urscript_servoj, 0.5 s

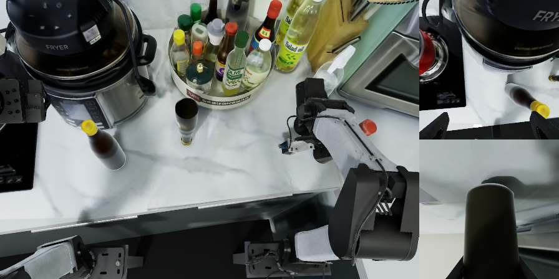R joints -4 92 56 -51 44 -95, 266 -386 91, 0 -69 -72, 100 -1 1, 49. L joints 14 76 98 -84 6 10, 272 296 309, 49 0 -87, 2 -100 1, 95. Camera 2 -4 802, 37 -7 -93, -3 -100 6
servoj([-0.0687, 1.5993, 0.9780, -0.8833, 0.7644, -1.6590]) # right
rq_move(123) # right
servoj([0.2364, 1.3228, 1.7114, -1.4597, 0.1130, 0.1785]) # left
rq_move(0) # left

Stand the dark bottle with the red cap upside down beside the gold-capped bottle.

servoj([-0.2547, 1.4574, 1.1168, -1.0695, -0.0492, -1.7381]) # right
rq_move(169) # right
